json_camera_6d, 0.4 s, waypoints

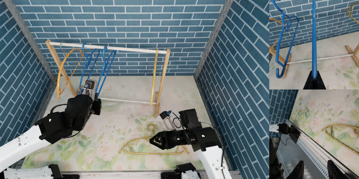R 88 224 657, -76 29 58, 63 10 77, 41. L -176 25 670, 13 -50 86, 98 21 -2, 7. Camera 881, 1 -65 -76
{"right": {"position": [0.088, 0.224, 0.657], "rotation": [-0.164, -0.953, 0.254, 0.628, 0.098, 0.772], "gripper": 0.041}, "left": {"position": [-0.176, 0.025, 0.670], "rotation": [0.171, -0.839, -0.517, 0.977, 0.214, -0.024], "gripper": 0.007}}

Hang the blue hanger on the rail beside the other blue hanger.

{"right": {"position": [0.088, 0.224, 0.657], "rotation": [-0.159, -0.954, 0.255, 0.629, 0.101, 0.771], "gripper": 0.042}, "left": {"position": [-0.179, 0.014, 0.670], "rotation": [0.046, -0.872, -0.487, 0.993, 0.093, -0.072], "gripper": 0.000}}
